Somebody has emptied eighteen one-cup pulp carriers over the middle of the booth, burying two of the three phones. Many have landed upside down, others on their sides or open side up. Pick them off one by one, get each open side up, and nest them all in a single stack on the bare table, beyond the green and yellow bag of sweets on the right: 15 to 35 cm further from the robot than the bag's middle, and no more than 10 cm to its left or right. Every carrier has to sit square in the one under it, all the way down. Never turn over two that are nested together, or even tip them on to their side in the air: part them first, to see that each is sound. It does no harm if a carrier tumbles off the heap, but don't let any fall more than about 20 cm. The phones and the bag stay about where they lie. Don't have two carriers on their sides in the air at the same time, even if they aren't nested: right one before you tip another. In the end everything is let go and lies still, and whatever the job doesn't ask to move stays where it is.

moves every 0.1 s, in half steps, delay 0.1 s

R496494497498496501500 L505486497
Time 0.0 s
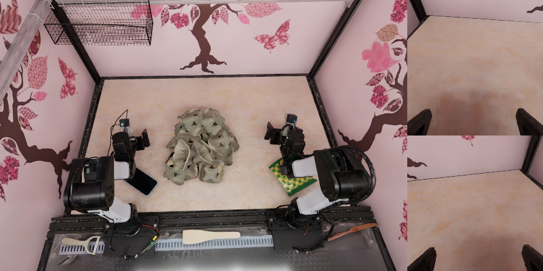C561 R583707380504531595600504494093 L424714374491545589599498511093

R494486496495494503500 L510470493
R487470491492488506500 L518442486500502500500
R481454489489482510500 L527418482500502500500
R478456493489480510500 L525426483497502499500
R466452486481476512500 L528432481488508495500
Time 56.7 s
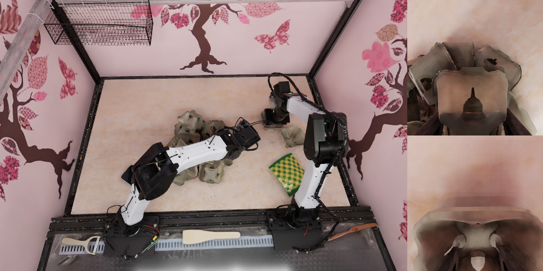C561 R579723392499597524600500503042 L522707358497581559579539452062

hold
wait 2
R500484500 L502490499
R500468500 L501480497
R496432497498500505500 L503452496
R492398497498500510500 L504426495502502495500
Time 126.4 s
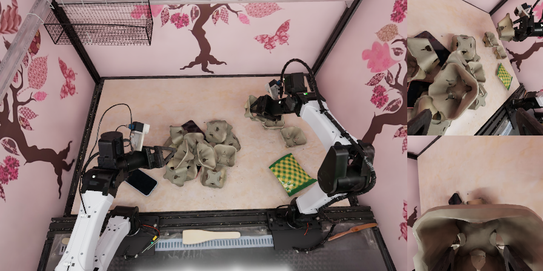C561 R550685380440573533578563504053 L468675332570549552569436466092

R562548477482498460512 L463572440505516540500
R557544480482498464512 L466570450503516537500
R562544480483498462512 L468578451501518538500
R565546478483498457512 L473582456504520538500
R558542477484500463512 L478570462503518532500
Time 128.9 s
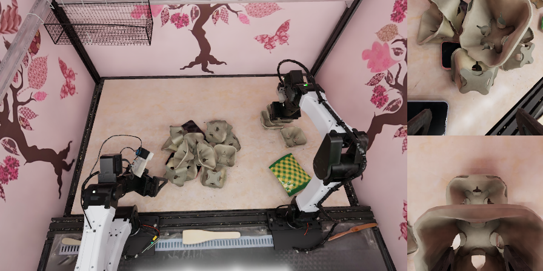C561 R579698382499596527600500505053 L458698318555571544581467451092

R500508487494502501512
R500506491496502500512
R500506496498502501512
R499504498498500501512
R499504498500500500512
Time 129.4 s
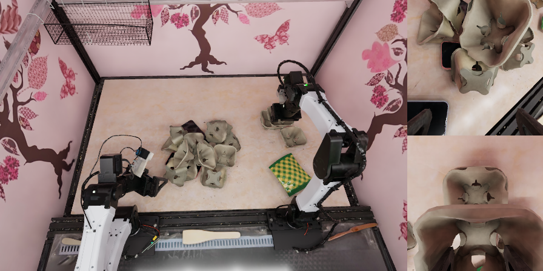C561 R580699380499597523600500505053 L458698318555571544581467451092

R499504498500500500512
R499504498500500500512
R500502500500500500512
R501500502500500500512
R499500503500500500512
R499500503500500500512
R499504516500500500512 L507506505496502505500
R498510528501500502512 L513512509493506508500
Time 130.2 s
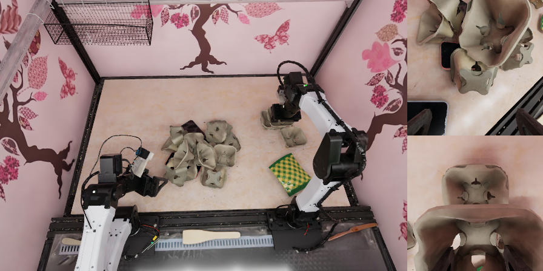C561 R580700380499597522600500505053 L458697318555571544581467451092

R498522553503500501512 L523524519487512518500
R497526573505500502512 L526530534486512525500
R498514566508500503512 L515520537492506524500
R499520550510500502512 L513516547502500521500
R498522535510500502512 L514514549508496516500
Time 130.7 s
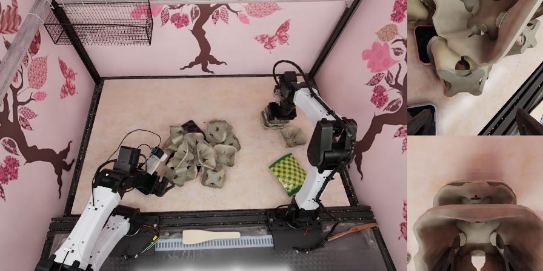C561 R580708387499598519600500504053 L464705317553581524577466445092

R496524531508498503512 L519516546509498513500
R497532520505498502512 L516516541509496509500
R498534510501498502512 L510518537508492507500
R498526505501498502512 L507516530509492504500
R497518508503498501512 L506516524509492504500
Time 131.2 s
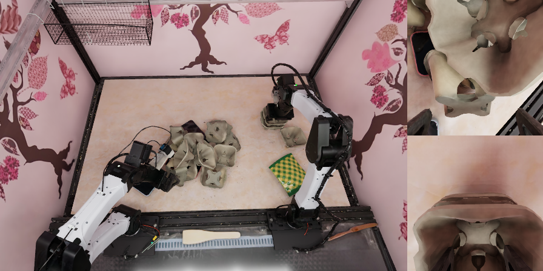C561 R580713390499598521600500504053 L468709322549584523577470444092

R496516506503498501512 L504518521506492504500
R498512505503498501512 L502514517506494504500
R498512505503498501512 L501514515506494504500
R497514504501498502512 L501514515506494504500
R497514504501498502512 L500516513505494504500
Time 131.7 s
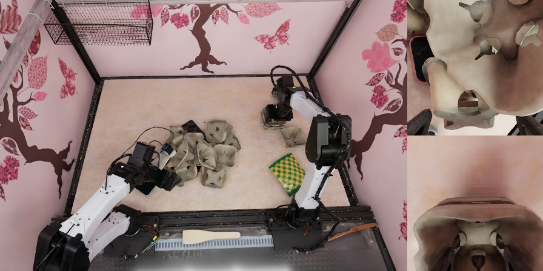C561 R580715391499597523600500504053 L469712324549584525578471444092

R499512503501498502512 L497512513505494504495
R498508501501498502512 L497508513505494504495
R498504501501498502512 L497504511505496504494
R496502502501498502512 L497504508504496503494
R497502504501498502512 L497504508502496504494
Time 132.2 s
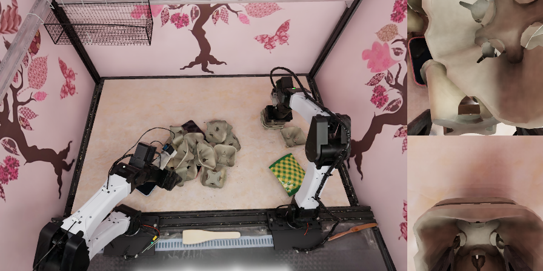C561 R580717391499597523600500504053 L470713324549584525578472444086

R496502502500498500512 L496504509502496504494
R498502501500498500512 L496504506502496504494
R498502501500498500512 L497502504504498503494
R498500501500498500512 L499502503503498501494
R497500499500500500512 L498500501501498502494
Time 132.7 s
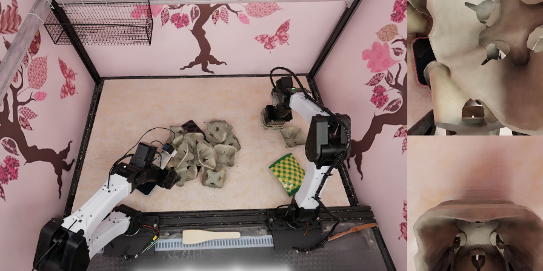C561 R580717391499597523600500504053 L470714325547584526579473445076

R499500498498500501512 L499496503502500499494
R499500498500500500512 L501496502502500499494
R499500498500500500512 L500496500502500499494
R500500500500500500512 L502496499502500499494
R500500500500500500512 L500498500500500500494
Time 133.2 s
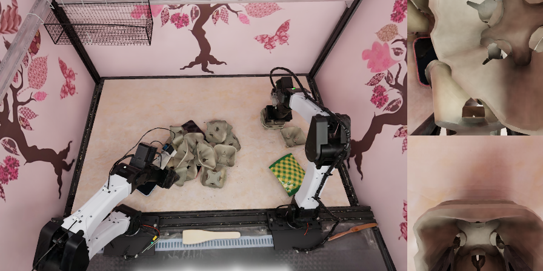C561 R579717391499597523600500505053 L469714325546584527580474445065

R500500500500500500512 L500500500498500501494
R500498500500500500512 L500502500498500501494
R500498500500500500512 L500502500498500501495
R500500500500500500512 L500502500498500501495
R500500500500500500512 L500500500498500501507
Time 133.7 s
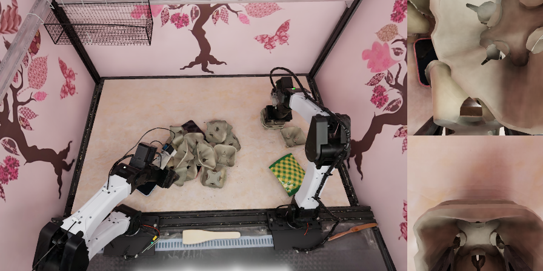C561 R579717391499597523600500505053 L469714325547584528580474445062

R500500500500500500512
R500498500500500500512
R500500500500500500512
R500500500500500500495
R500500500500500500495
